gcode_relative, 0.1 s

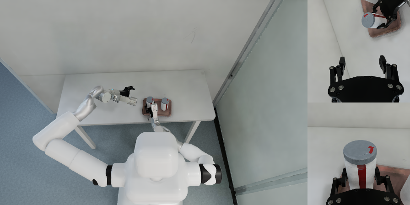R 551 21 58, 97 19 -17, 20 -98 1, 52. L 506 144 262, 47 -54 -70, -70 27 -67, 66. Camera -147 31 1257, 51 -3 -86, -1 -100 2

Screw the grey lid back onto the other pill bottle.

T1 G91 G1 X0.2 Y-0.4 Z-0.9 A0.0 B0.0 C0.0 S12.2
T2 G91 G1 X0.0 Y0.0 Z0.0 A0.0 B0.0 C0.0 S67.4
